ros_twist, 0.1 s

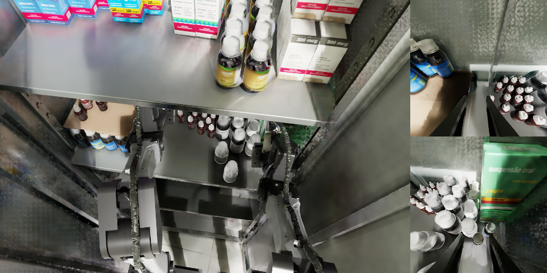R 405 -122 135, 86 8 -51, 10 -99 2, 44. L 498 215 169, 91 5 -42, 4 -100 -4, 33. Camera -3 9 843, 50 7 -87, 14 -99 0

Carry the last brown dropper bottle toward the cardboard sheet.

right_twist: {linear: {x: 0.003, y: 0.004, z: 0.008}, angular: {x: -0.03, y: 0.00, z: 0.02}}
right_gripper: {position: 0.042}
left_twist: {linear: {x: 0.050, y: -0.071, z: -0.129}, angular: {x: -0.02, y: 0.09, z: -0.20}}
left_gripper: {position: 0.032}
